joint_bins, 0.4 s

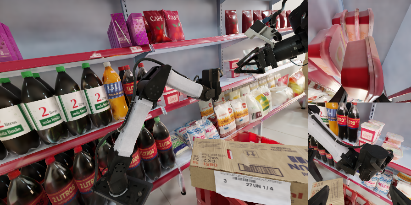R joints 11 86 83 -35 -61 -42, 338 -87 752, 22 93 -28, 97 -18 14, 91. L joints -36 128 95 30 -68 -90, 546 98 651, 85 53 -1, 3 -2 100, 33. Camera -210 -28 813, 83 48 -28, 45 -88 -19

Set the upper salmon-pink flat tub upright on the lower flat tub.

128 128 128 128 128 128 255 132 138 137 129 128 128 26
